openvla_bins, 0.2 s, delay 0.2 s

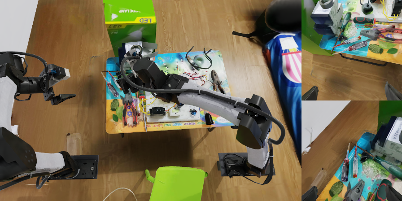R -89 -96 771, -63 -26 73, 74 -48 47, 91. L -313 -63 741, 66 -8 74, 32 93 -18, 91. Camera 854, 1 -34 -94

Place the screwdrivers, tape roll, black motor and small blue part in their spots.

done
